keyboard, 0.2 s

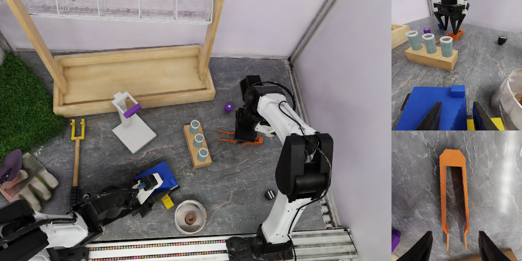R 253 816 387, -1 100 0, -12 0 -99, 58. L -12 785 184, 80 32 51, 54 -1 -84, 36. Camera 865, 10 90 43, 99 -11 0

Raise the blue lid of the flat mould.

L> f1
